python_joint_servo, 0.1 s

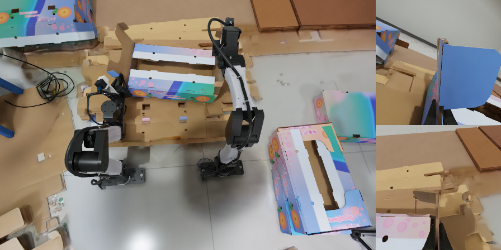R joints -1 96 87 -23 6 4, 502 -259 288, 84 -12 -52, -14 -99 0, 3. L joints -4 85 20 73 2 -27, 395 195 232, 98 -10 15, -16 -88 44, 6. Camera -151 -29 1017, 36 -6 -93, -8 -100 3
right.servo_j([-0.022, 1.667, 1.518, -0.407, 0.113, 0.064])
right.gripper.move(0.003)
left.servo_j([-0.076, 1.483, 0.352, 1.275, 0.031, -0.467])
left.gripper.move(0.006)

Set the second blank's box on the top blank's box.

right.gripper.move(0.000)
left.servo_j([-0.081, 1.502, 0.352, 1.282, 0.017, -0.467])
left.gripper.move(0.000)
